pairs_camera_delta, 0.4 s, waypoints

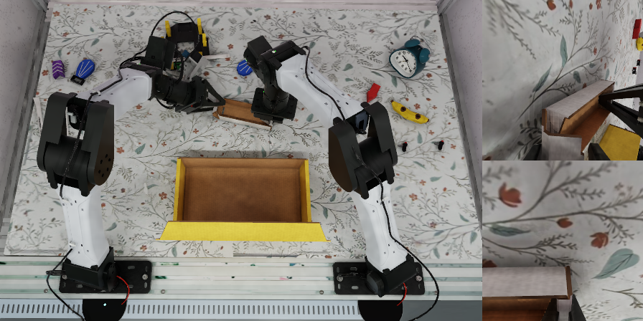R 78 -101 930, 0 38 92, 98 20 -8, 8. L -63 -145 921, 80 16 58, 60 -14 -78, 34. Camera 867, 1 -31 -95

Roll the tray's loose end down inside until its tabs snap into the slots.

R: position x=+2 y=+0 z=+0 rotation rx=+0.5 ry=+0.2 rz=-0.1 grip=-7 | L: position x=+14 y=+6 z=-8 rotation rx=-0.4 ry=+2.4 rz=+1.4 grip=+1
